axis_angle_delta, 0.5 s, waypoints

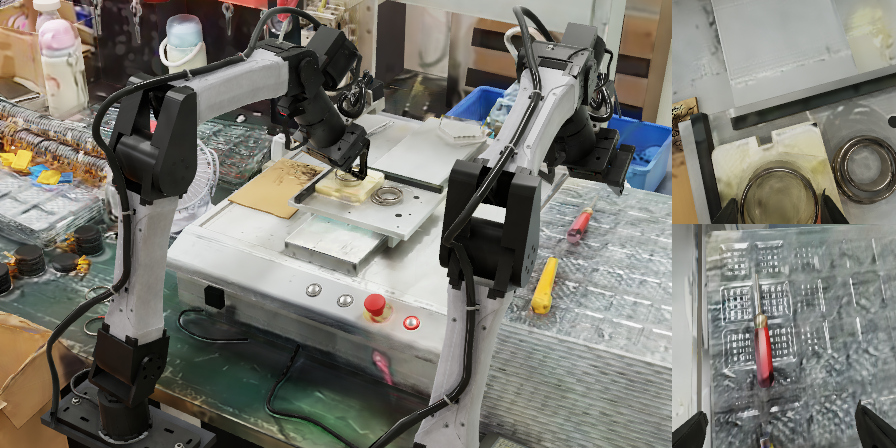R 483 -208 285, 53 -11 -84, -4 -99 11, 90. L 460 147 222, 52 -13 -85, -25 -97 0, 46. Camera -733 -535 955, 74 43 -52, 51 -86 0

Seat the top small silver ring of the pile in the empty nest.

right position: 0.0 0.0 0.0; gripper: 9.1
left position: 0.3 -0.1 -1.2; rotation: 0.37 0.93 0.00 1.1; gripper: 6.0
